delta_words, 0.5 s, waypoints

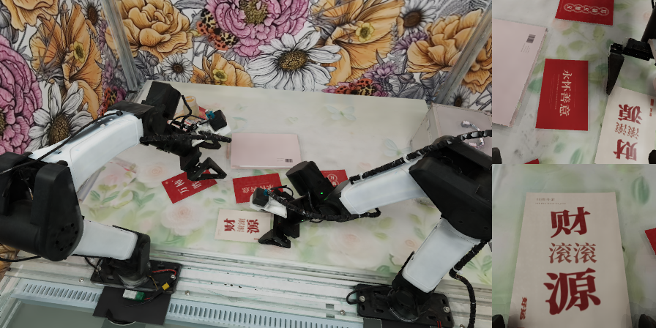R 51 703 404, -71 70 8, 11 0 99, 95. L -67 555 497, 74 66 13, 19 -3 -98, 94. Camera 723, 0 76 66, 100 0 0

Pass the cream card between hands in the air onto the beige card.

R left 1 up 1 away 1 tipaway 0 open 1 L right 3 up 2 near 2 tipaway 1 tipright 1 open 1
